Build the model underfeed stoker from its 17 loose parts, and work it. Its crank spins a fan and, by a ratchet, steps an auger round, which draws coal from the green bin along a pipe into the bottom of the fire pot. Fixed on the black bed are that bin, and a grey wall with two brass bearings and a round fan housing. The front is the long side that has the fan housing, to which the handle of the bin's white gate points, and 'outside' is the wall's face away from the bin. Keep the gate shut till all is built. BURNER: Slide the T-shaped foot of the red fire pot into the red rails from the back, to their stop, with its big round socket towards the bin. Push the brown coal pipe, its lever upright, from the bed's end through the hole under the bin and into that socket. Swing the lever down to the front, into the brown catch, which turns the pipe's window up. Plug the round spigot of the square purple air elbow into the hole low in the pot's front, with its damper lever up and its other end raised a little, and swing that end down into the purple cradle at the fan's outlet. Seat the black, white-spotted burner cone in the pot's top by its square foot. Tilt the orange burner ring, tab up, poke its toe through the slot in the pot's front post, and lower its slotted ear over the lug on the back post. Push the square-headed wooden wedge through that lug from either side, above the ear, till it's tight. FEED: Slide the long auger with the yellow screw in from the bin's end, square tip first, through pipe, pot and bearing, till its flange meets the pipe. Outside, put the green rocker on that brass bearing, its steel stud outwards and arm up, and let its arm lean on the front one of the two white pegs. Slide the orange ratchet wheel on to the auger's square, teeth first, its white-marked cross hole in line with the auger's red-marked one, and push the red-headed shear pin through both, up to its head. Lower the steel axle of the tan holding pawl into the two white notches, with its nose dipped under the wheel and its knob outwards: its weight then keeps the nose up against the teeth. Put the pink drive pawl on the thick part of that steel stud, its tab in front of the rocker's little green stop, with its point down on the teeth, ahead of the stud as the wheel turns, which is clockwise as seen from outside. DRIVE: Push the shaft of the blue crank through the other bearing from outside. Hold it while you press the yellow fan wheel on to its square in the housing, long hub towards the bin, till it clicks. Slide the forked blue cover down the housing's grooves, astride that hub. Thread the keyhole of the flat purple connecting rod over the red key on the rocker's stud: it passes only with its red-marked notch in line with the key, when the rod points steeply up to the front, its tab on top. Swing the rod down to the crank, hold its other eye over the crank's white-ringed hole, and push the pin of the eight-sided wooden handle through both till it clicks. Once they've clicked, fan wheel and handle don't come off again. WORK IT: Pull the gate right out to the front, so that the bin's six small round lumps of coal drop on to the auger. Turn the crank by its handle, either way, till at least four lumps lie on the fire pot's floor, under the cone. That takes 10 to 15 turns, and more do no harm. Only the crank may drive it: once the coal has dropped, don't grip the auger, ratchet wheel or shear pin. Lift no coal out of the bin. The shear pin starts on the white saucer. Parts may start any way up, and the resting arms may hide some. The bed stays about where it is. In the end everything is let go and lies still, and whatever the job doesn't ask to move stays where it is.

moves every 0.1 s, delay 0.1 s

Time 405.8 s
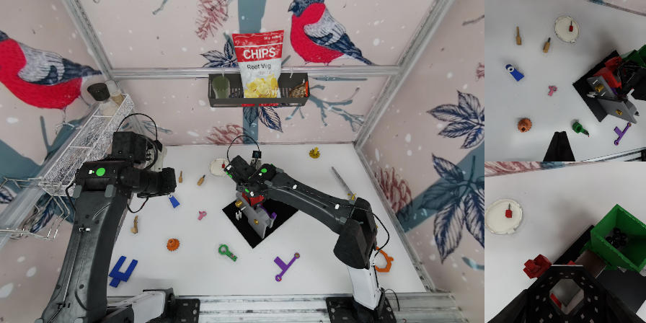C550 R511661364511577563599499484074 L449628336523584549596474500000

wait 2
R501500500
R501502500
R500504500
R500505499502499500490
